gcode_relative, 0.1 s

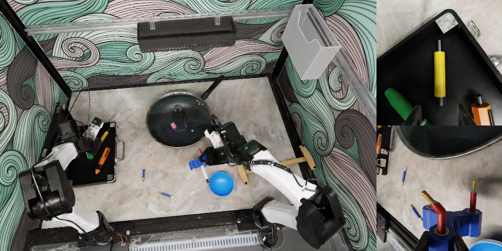R 225 -103 142, 23 60 -77, 24 -80 -55, 24. L 389 369 67, 55 -7 -83, -45 -87 -22, 38. Camera -116 -31 968, 52 -2 -86, -9 -100 -3

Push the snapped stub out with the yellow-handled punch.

T1 G91 G1 X0.0 Y0.0 Z0.0 A0.0 B0.0 C0.0 S0.0
T2 G91 G1 X2.5 Y-0.3 Z-4.5 A-0.2 B-0.2 C-0.4 S36.1
